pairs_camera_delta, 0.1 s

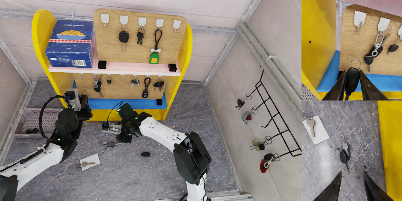R -163 180 829, -56 43 71, 3 -84 54, 48. L -305 -10 736, -5 -75 66, 100 -5 1, 30. Camera 861, 14 -57 -81

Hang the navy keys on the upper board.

R: position x=+3 y=+16 z=-2 rotation rx=-3.7 ry=+0.7 rz=-2.9 grip=-1 | L: position x=+1 y=-25 z=-28 rotation rx=+5.3 ry=+1.4 rz=-1.3 grip=-5
